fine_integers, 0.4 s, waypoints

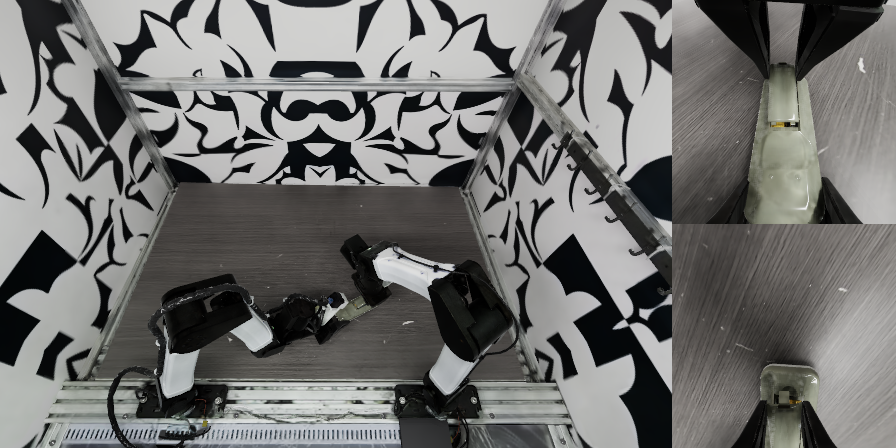R 265 -161 45, 14 -10 -98, -86 -51 -7, 23. L 216 -75 12, 42 -77 -48, -88 -48 0, 50. Camera -135 -49 871, 62 -1 -78, 0 -100 1
26469,-16115,4462,27014,-15488,2727,2302,21606,-7480,1229,19994,-11961,11903,4955

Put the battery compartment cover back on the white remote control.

26689,-15944,5003,27153,-15588,2873,1724,21782,-7387,1206,20203,-11988,11846,3834
